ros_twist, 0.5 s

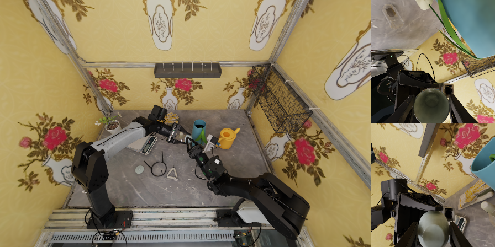R 305 -79 232, 85 50 15, 36 -36 -86, 38. L 318 -61 230, -18 -90 -39, 80 -37 48, 44. Camera -60 -59 800, 64 0 -77, -1 -100 -1

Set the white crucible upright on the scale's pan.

right_twist: {linear: {x: 0.000, y: 0.000, z: 0.000}, angular: {x: 0.00, y: 0.00, z: 0.00}}
right_gripper: {position: 0.062}
left_twist: {linear: {x: -0.001, y: 0.000, z: 0.001}, angular: {x: 0.00, y: 0.00, z: 0.00}}
left_gripper: {position: 0.000}
